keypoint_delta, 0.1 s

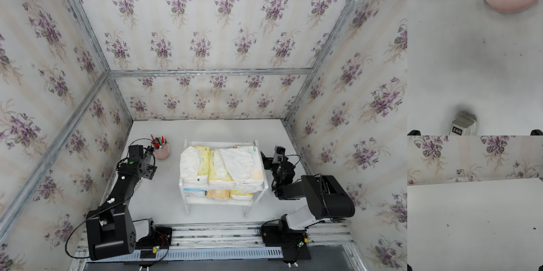R 369 759 509, 0 18 98, 100 6 -1, 93. L -305 773 418, -19 86 47, 93 31 -20, 81. Camera 876, 1 77 64, 100 -1 0

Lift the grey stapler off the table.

R500500500 L473474488528508417539549447
